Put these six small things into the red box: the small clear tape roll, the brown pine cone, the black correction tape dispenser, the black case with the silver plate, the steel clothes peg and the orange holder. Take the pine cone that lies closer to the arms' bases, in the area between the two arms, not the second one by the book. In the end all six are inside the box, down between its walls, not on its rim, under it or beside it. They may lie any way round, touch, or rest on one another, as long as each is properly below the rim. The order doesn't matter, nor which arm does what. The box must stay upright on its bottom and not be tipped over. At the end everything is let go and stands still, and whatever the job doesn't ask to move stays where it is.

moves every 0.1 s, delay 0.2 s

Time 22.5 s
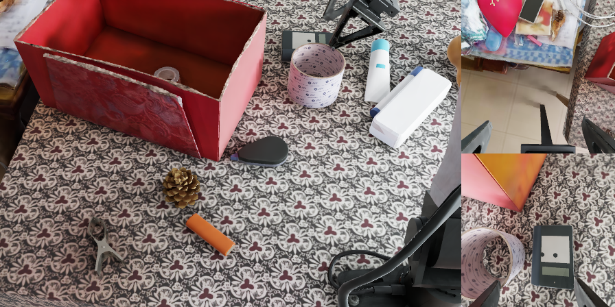C555 R540626394442581491505515599071 L385567352495588547600501507092

R504482510505501501500
R505484516506501501500
R505489520506501501500
R505500518505501501500
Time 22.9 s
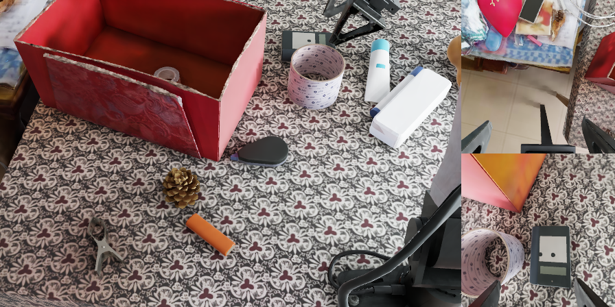C555 R540624395442581492505514599071 L385567352495588547600501507092

R505509512504501501500
R504511509503501501500
R504507506
R504509503
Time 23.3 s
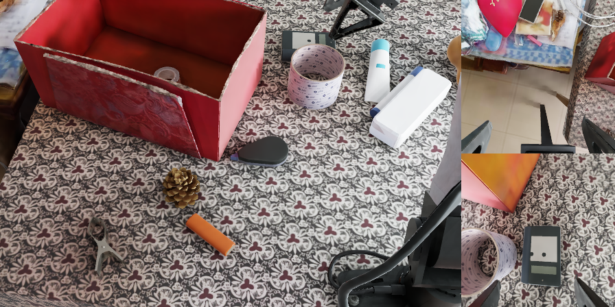C555 R540625398442581494505511599071 L385567352495588547600501507092

R504510503
R504511502
R504510502
R504510502
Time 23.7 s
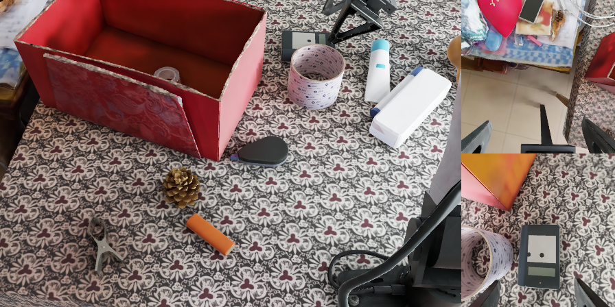C555 R540628398442581494505511599071 L385567352495588547600501507092

R504509502
R504506502
R504504503
R504502504
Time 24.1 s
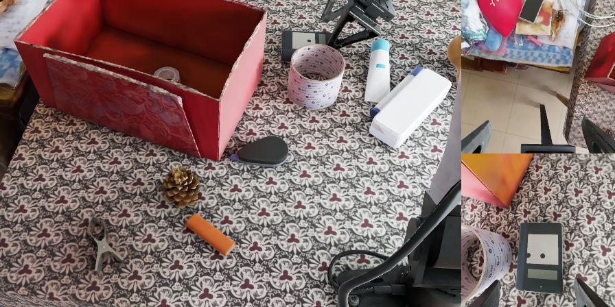C555 R540631397442581493505512599071 L385567352495588547600501507092

R504502504
R504502504
R504502503
R504502504
R503501502
R503501502
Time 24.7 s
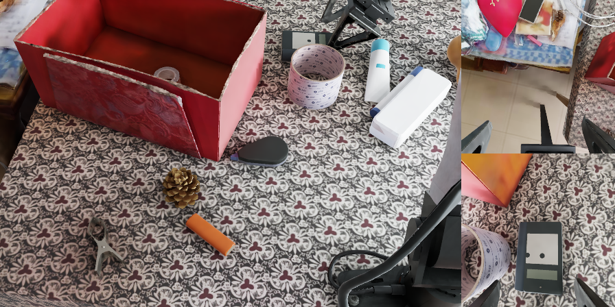C555 R540631397442581494505511599071 L385567352495588547600501507092

R503500502
R503500503
R503500503
R503500503
R503500503
R503500503
R503500503
R502500502
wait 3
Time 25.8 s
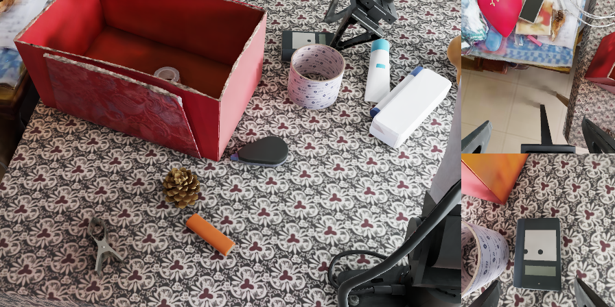C555 R541631398441581495506511599071 L385567352495588547600501507092

R498505500
R498509499502500500500
R497511498
R497508497
R498505499
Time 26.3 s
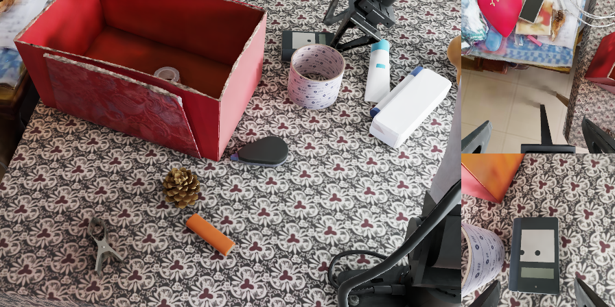C555 R541634398441581496507509599071 L385567352495588547600501507092

R498506499
R498507499
R498509498
R498507499
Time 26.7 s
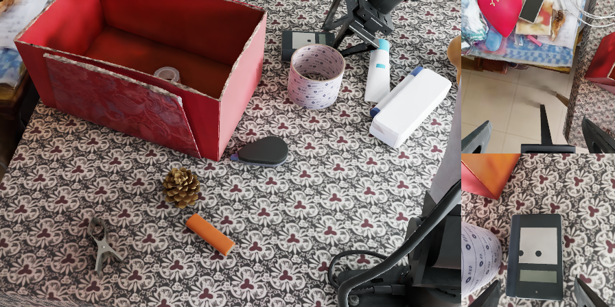C555 R541636398441581497507508599071 L385567352495588547600501507092

R498504499
R498501499
R498500500
R498500499
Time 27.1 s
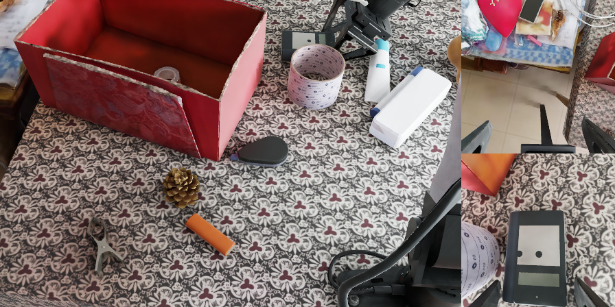C555 R541638398441581497507509599071 L385567352495588547600501507092

R498500500
R498500500
R498500500
R498500500
R498500500
R498500500
hold
R499500500500500500460
R499500500500500500460
R500500500500500500460
R500500500500500500460
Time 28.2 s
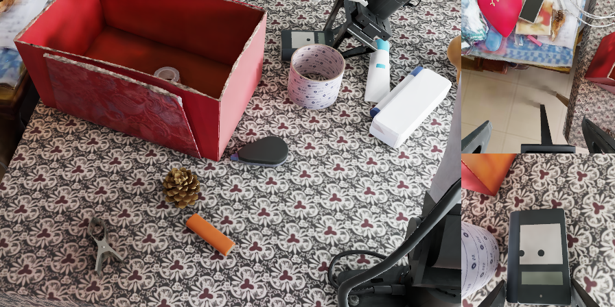C555 R541638398441581497507509599059 L385567352495588547600501507092

R500500500500500500460
R501485504503502501490
R502469509505503501490
R494449511505505503490
R487429515507506504490
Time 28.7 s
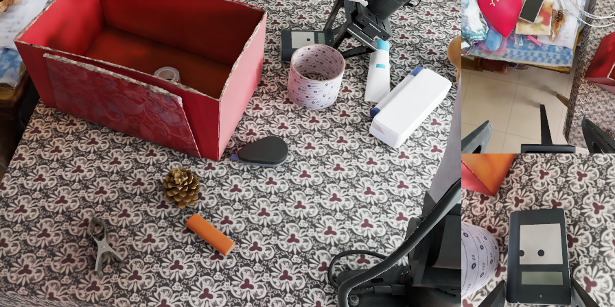C555 R541638398441581497507509599059 L385567352495588547600501507092

R476411518510509506490
R465402517511511508490
R452405507508513509490
R446411499505514509490
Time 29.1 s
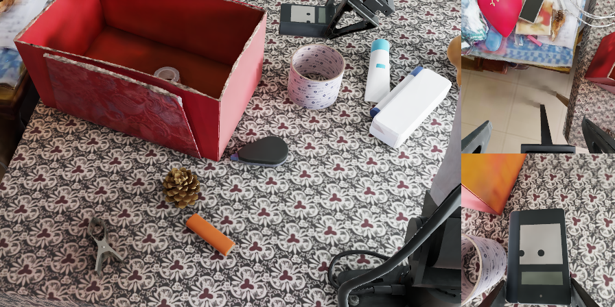C555 R537621401439579504514506599059 L385567352495588547600501507092

R439425488503514508490
R435435481503514506490
R433455468499513503490
R435475460496512499490
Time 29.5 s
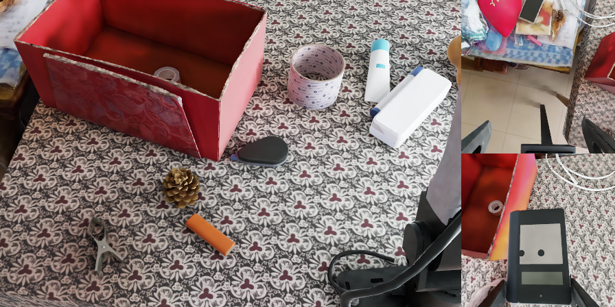C555 R514599398434573515524501597059 L385567352495588547600501507092

R438494461496512496490
R440503465497512494490
R444515472498512492490
R447523480500512492490
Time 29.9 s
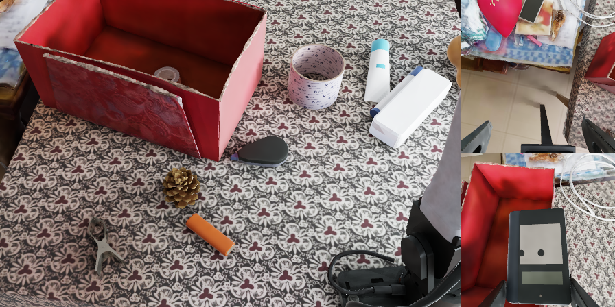C555 R492599386436575515527504596059 L385567352495588547600501507092

R454536490500511492490
R459550498499510492490
R470563504497509491490
R476564507498507492490
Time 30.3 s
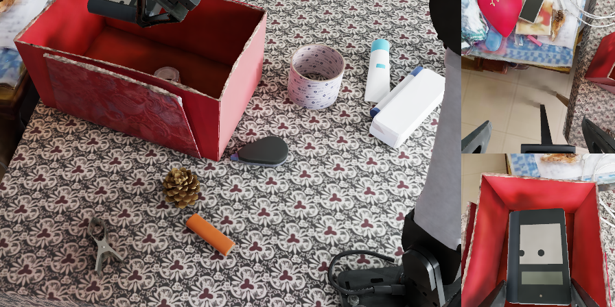C555 R472609380440578518530502595059 L385567352495588547600501507092

R485554508499506494490
R491546506500504495490
R496533504501503496490
R499524502501502497490
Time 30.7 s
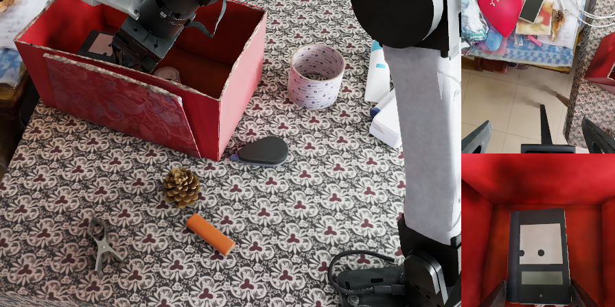C555 R465631381446583517534503594059 L385567352495588547600501507092

R499511502502502498490
R499502502
R500501501502502499514
R500501501502501498513
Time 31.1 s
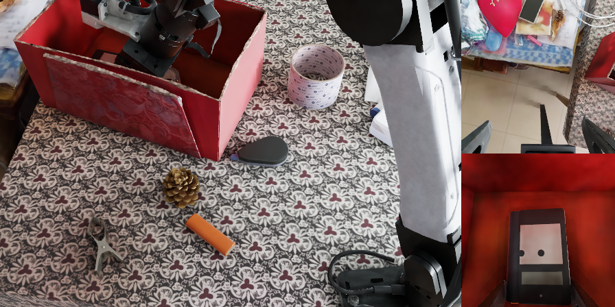C555 R465637381447583517535503594059 L385567352495588547600501507092

R500500501501501498511
hold
hold
R499498501
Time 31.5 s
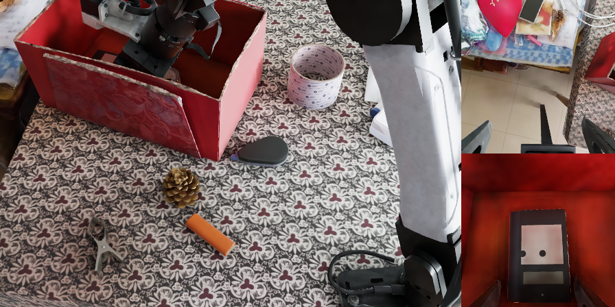C555 R465637381447583517535503594070 L385567352495588547600501507092

R501496503502502499500
R503494506502502499500
R503494506502502499500
R502494506502502499500
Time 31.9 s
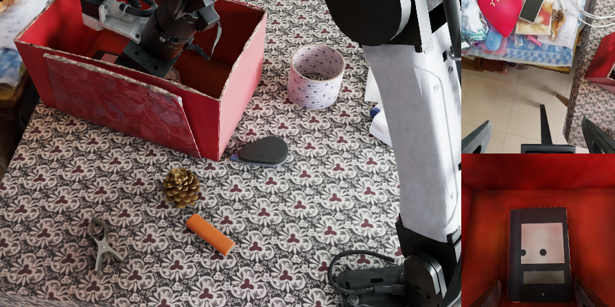C555 R465637381448584516535503594070 L385567352495588547600501507092

R501493506503502499500
R501493506503502500500
R501493506503502500500
R501493506502502500500
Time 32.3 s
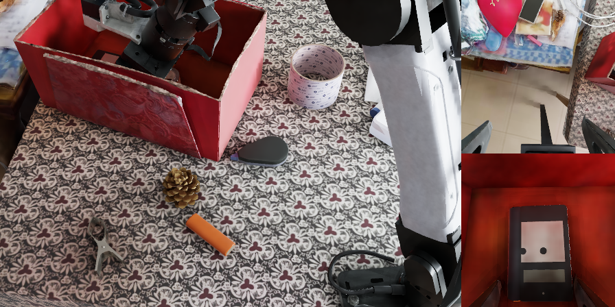C555 R466638381449584516535503593070 L385567352495588547600501507092

R501493506502502500500
R501492506502502500500
R501493506502502500500
R501493506502502500500
R500493506503502500500
R500493506503502500500
R501493506502502500500
R501493506502502500500
R500492506502502500500
R500492506503502500500
R500492506503502500500
R500492506503502500500
R500492506502502500500
R500492506502502500500
R500492506
R499492506
R499492506
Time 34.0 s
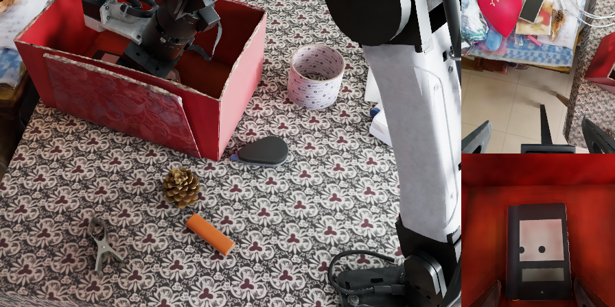C555 R466638381450585517536503593070 L385567352495588547600501507092

R499492506
R498492505
R495473508504501502500
R493455511505501504500
R493435511505502504500
R496419509504503504500
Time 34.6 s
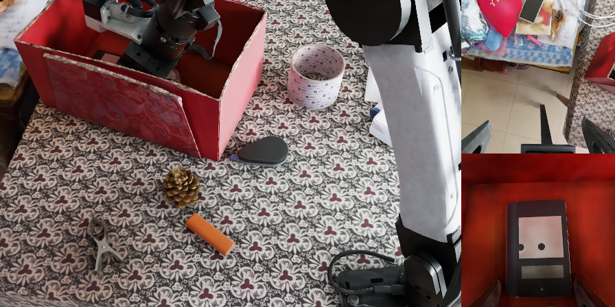C555 R467635381452586515537504593070 L385567352495588547600501507092

R499405503503505504500
R501398498503507504500
R500409483500512502500
R498421470499515500500
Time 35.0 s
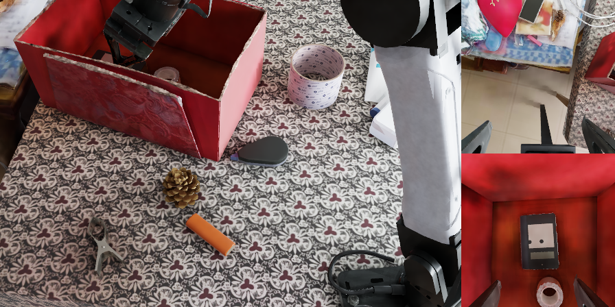C555 R468615380455588513540507591070 L385567352495588547600501507092

R494445450496520496489
R493461439494524493489
R494480433494527490485
R494491433495530490490
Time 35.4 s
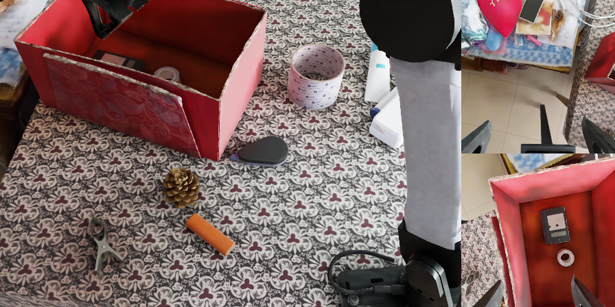C555 R467599360467594510555510583057 L385567352495588547600501507092

R496507437495531490495
R497518440495531490500
R502534443493530489500
R503544445493528489500
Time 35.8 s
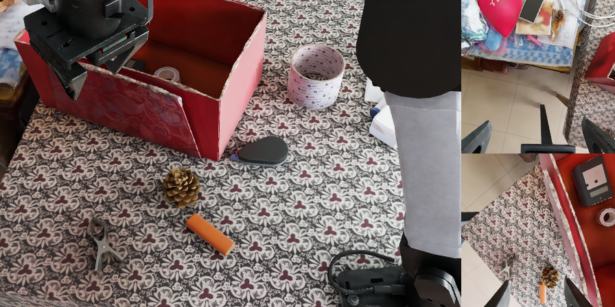C555 R463602338481598508572508569050 L385567352495588547600501507092

R502552450493524489500
R500556454494521490500
R501553464495517492500
R502547470495514493500
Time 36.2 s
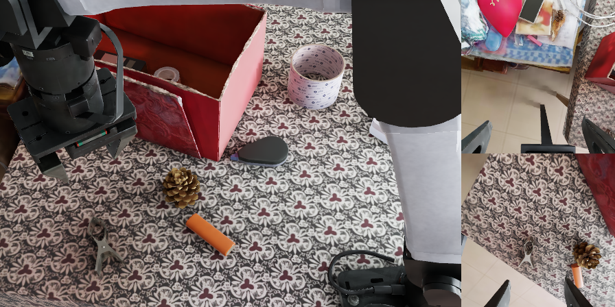C555 R463617320494600503585504552050 L385567352495588547600501507092

R503535480496510495500
R503527486497507496500
R503517491498504498500
R503510494499503498500
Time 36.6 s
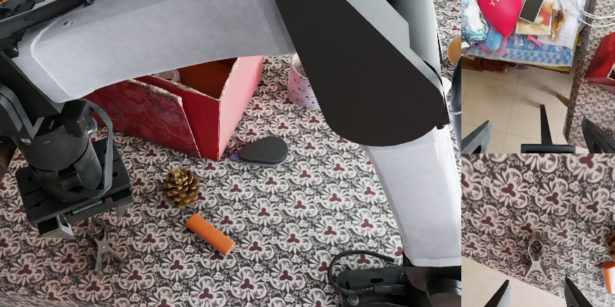C555 R463629313500600501591500542050 L385567352495588547600501507092

R503506495
R502506496
R502506496
R502505496
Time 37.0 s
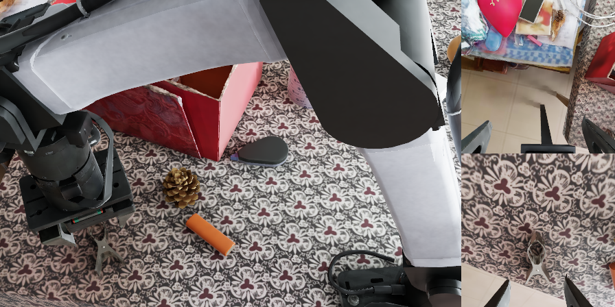C555 R463630312500600500592500539050 L385567352495588547600501507092

R502505496
R502504496
R502504496
R502504496
R502504496
R502504496
R502504496
R502504497
R502504498
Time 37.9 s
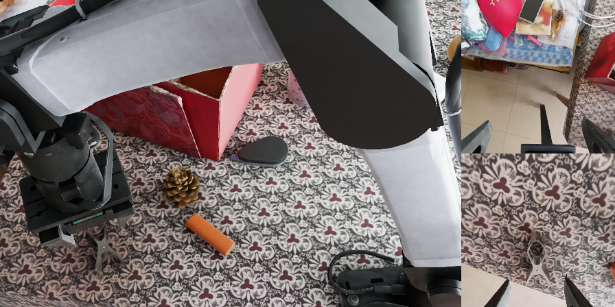C555 R463630312500600500592500539050 L385567352495588547600501507092

R502503499
R502502499
R502502499
R502502499
R502502499
R502502499
R502502500
R502502500
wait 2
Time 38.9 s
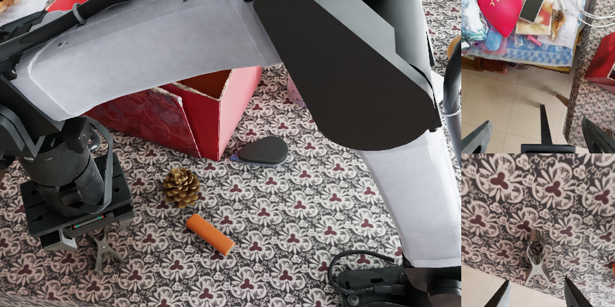C555 R463631311501600500592499539050 L385567352495588547600501507092

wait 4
R499506500500498501500
R498510500
R500512500500497500500
R501510500500496499500
R501509500500497499500
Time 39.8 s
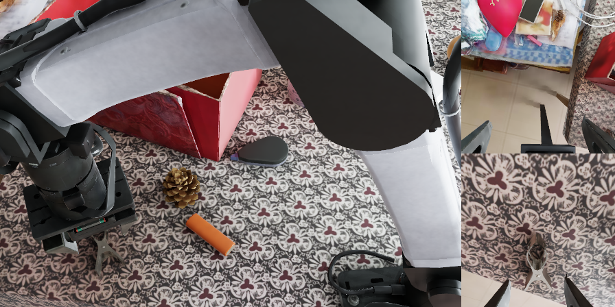C555 R463634311500600500592500540050 L385567352495588547600501507092

R500509500
R500509500
R501509500
R501508500
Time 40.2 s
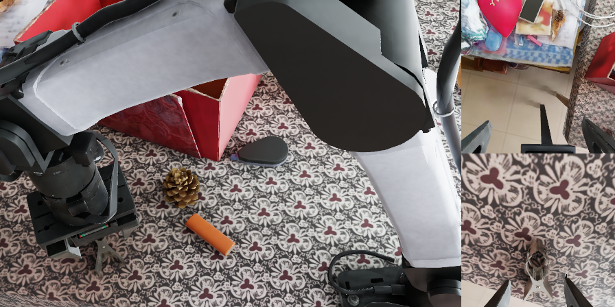C555 R463637311500600500591500541050 L385567352495588547600501507092

R500505500
R500502500
hold
hold
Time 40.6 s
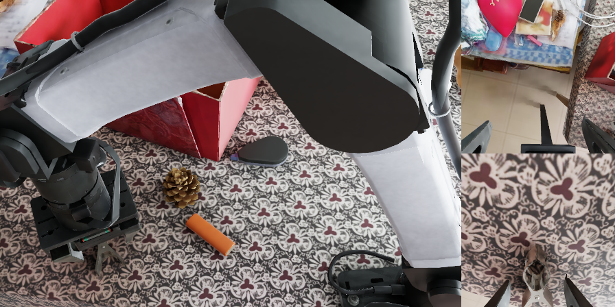C555 R463638311501600500591499541050 L385567352495588547600501507092

hold
R500500500500498500460
R500500501500498500460
R500501501500499500471
R500501500500499500484
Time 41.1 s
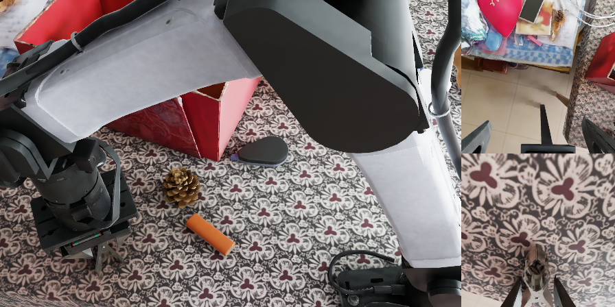C555 R463638311501600499591500542017 L385567352495588547600501507092

R501501501500499500484
R500500501500499500484
R497484503501499502490
R493468505502498505490
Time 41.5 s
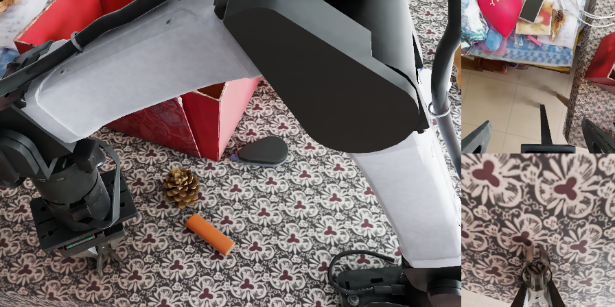C555 R463638311501600499591500542017 L385567352495588547600501507092

R496449515504495506490
R498431526506493508490
R506418538508489510490
R512414551510487511490
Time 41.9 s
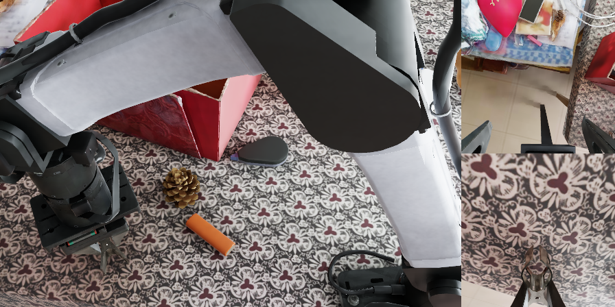C555 R466629312504600499588497547016 L385567352495588547600501507092

R520420559512483508490
R524427562513480506490
R528436566513476504490
R530442569514474503490
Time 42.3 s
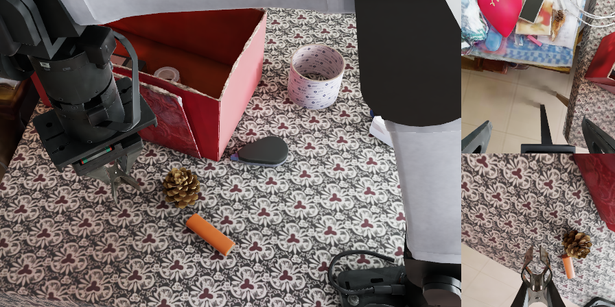C555 R472610327500600504582498557016 L385567352495588547600501507092

R533455573513472500490
R535466575512471498490
R533491571509472494490
R530512566507473490490
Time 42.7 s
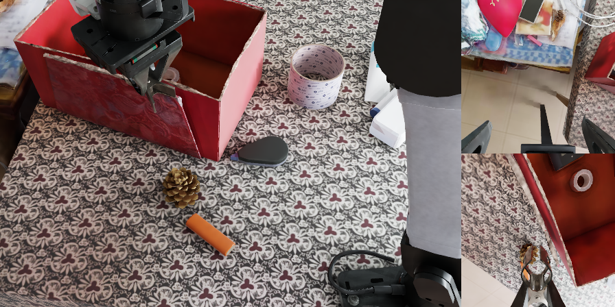C555 R482599349498599511568493573016 L385567352495588547600501507092

R524538557504476487490
R523554551503479486490
R524563539501484487490
R523564532501487489490
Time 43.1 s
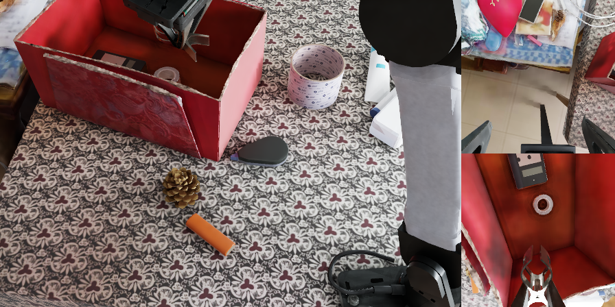C555 R489609369502599516550485585016 L385567352495588547600501507092

R520557522501491492490
R518550514501494494490
R514537507501496496490
R512527505501498497490
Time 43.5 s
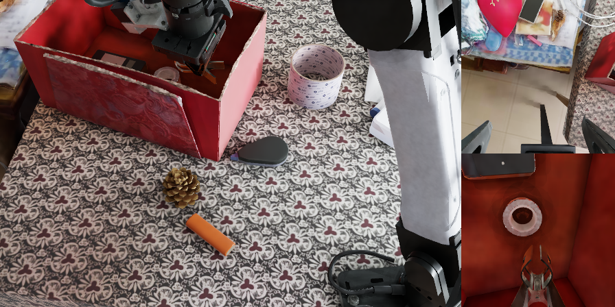C555 R493631377507598517539481590016 L385567352495588547600501507092

R509515504
R508506504
R508504504500501498524
R508503504500501498524
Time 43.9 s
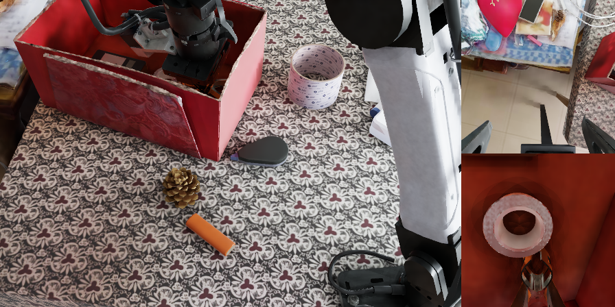C555 R494637377507598518537480591016 L385567352495588547600501507092

R508503503500501498518
R507502504
R507501504
R507500505
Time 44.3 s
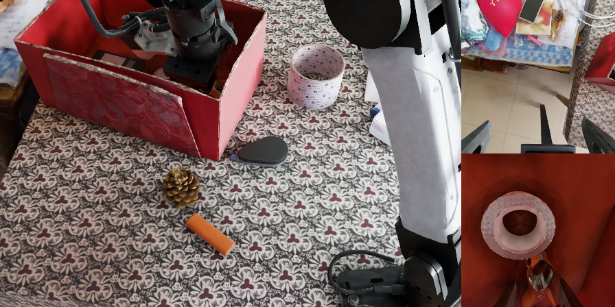C555 R494638377508598518536481591039 L385567352495588547600501507092

R505498503
R503496502501500499500
R503496503
R503496503
R504496503
R504496504
R504496504
R504496503
R504496503
R504496503
R504496503
R504496503
R503496503
R502496503
R502496503
R501497503
R501497503
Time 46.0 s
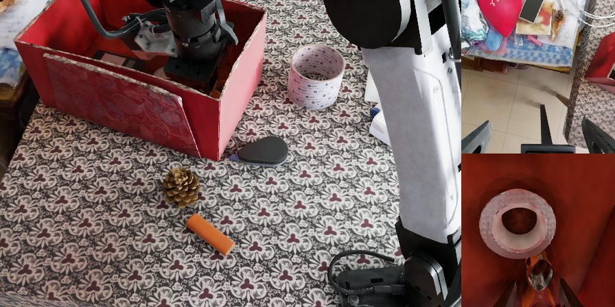C555 R494638377509598518535480591039 L385567352495588547600501507092

R501497503
R501497502
R501496503
R501497503
R501496503
R501497503
R501497503
R501497503
R501497503
R501497502
R498482506502501502500
R494467509503501503500
R490447509504501505500
R487433509505501507500
R491421501504499511500
R493413495504497515500
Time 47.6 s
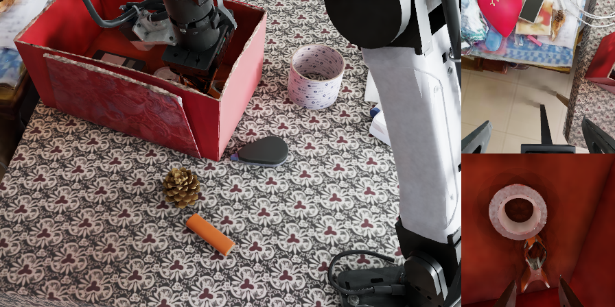C555 R495626377511598516535481592039 L385567352495588547600501507092

R502415485503494520507
R510421478502491524507
R520442470500487524520
R526464463499484523517
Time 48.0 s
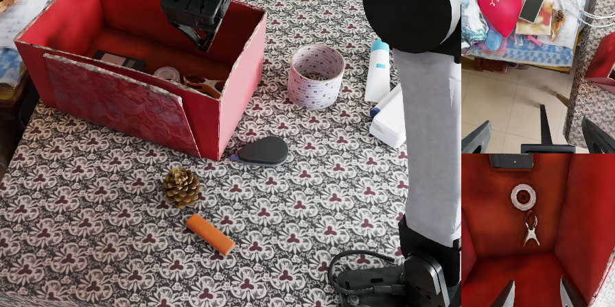C555 R498601373495598520534483593050 L385567352495588547600501507092

R531497456497479522518
R531517454498475523511
R526535453498472523505
R516545456500469524500
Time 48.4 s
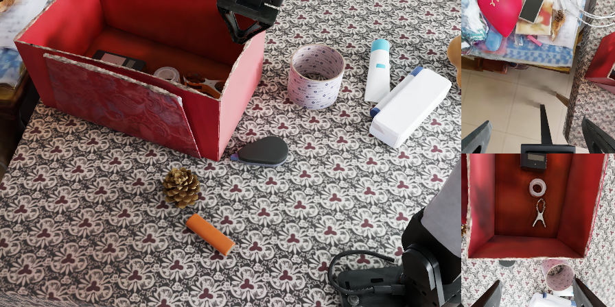C555 R511599363475595517525489596072 L385567352495588547600501507092

R505551462500471522500
R499553466499473519500
R494544474500478516500
R493536480500482514500
